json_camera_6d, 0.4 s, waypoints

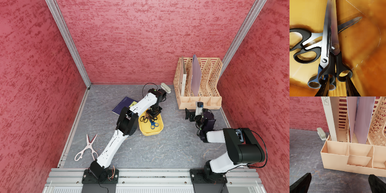R 338 88 930, -10 -56 82, 99 -10 5, 92. L 68 152 980, 3 68 73, 73 -51 45, 29. Camera 892, 1 -63 -78
{"right": {"position": [0.338, 0.088, 0.930], "rotation": [-0.054, -0.820, -0.569, 0.994, -0.100, 0.050], "gripper": 0.092}, "left": {"position": [0.068, 0.152, 0.980], "rotation": [-0.682, -0.521, 0.513, 0.731, -0.512, 0.451], "gripper": 0.029}}

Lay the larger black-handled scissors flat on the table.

{"right": {"position": [0.338, 0.088, 0.930], "rotation": [-0.054, -0.820, -0.570, 0.994, -0.100, 0.050], "gripper": 0.092}, "left": {"position": [0.069, 0.162, 0.987], "rotation": [-0.677, -0.520, 0.521, 0.736, -0.490, 0.466], "gripper": 0.029}}
